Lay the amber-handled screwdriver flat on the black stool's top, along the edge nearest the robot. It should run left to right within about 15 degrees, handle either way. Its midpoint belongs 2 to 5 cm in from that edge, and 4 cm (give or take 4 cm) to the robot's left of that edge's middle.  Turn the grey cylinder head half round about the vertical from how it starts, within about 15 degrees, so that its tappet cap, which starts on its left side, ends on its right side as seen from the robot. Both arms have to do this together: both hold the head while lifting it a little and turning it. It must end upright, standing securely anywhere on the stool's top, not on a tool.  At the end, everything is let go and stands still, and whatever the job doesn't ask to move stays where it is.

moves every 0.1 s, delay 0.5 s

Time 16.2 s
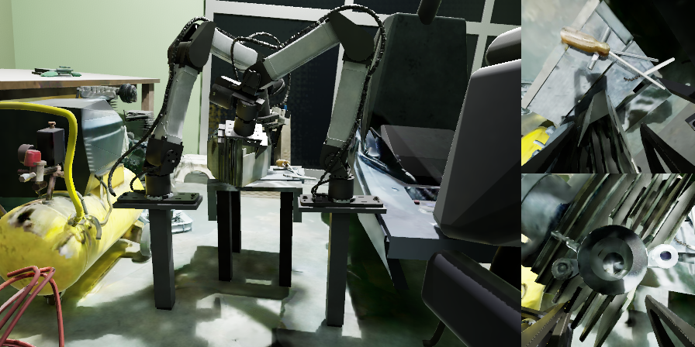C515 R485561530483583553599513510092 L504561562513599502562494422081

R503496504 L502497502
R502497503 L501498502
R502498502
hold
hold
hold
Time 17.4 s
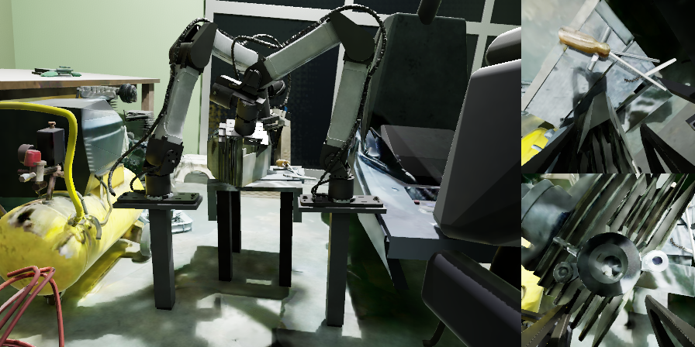C515 R486560531484582555599513510092 L504561563513599502562493422081

R534488486499479491500 L466479495497491503500
R537494485497475487500 L465475497500489502500
R537498487497472485500 L466470496502488500500
R535499488497470485500 L467471494503488500500
R530504495496468486482 L467478487503486501500
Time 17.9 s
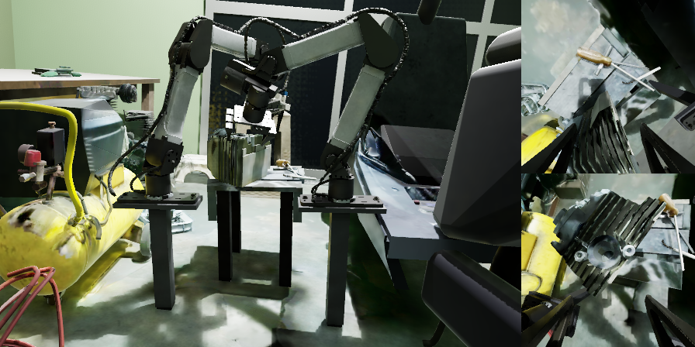C515 R490549526475579556597519517092 L505550566516599505563494423081

R525507501496466487482 L467486481502484502500
R518510507495464489489 L467492476501483503500
R511510508495461491500 L468493476502481503500
R507509509495458494500 L468494476503480502500
R503506511496457496500 L468495477504479502500
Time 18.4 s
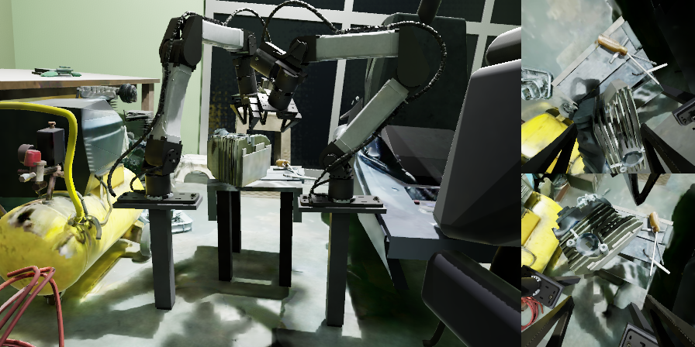C515 R505541525469580551591510540089 L494542567515599507573493431081

R499500514497456499500 L471495478504479502500
R496495517499457501500 L474495479505479502500
R492494520500458502500 L479497478504480502500
R490496522500459502500 L483499476504480502500
R488496524500461503500 L487499474504480502500
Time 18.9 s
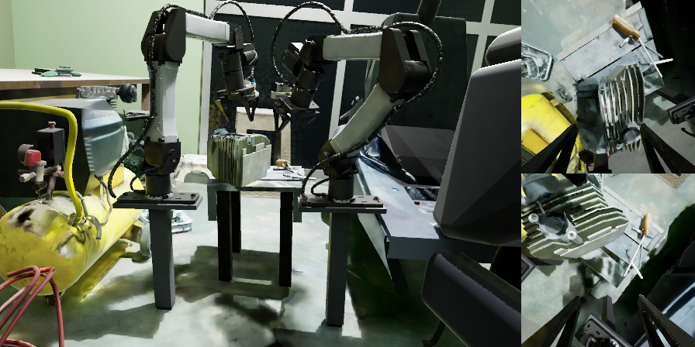C515 R520544533471588539578498562075 L484539558513599509584494446081

R488496526500463503500 L488500473504480502500
R489497526500465503500 L487501473504480503500
R490498525499466502500 L485501473504479503500
R489499523498467502500 L486502473503479503500
R488500521497468502500 L487503474503479503500
